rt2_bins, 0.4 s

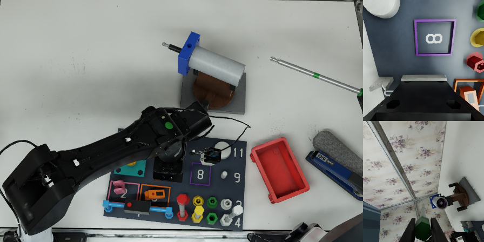R 313 -425 243, 85 50 -18, -26 10 -96, 18. L 210 -10 67, 1 -10 -100, -100 9 -2, 79. Camera -23 -23 990, 34 0 -94, 1 -100 1

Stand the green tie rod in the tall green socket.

0 128 128 128 128 128 128 255 126 130 128 119 129 127 148
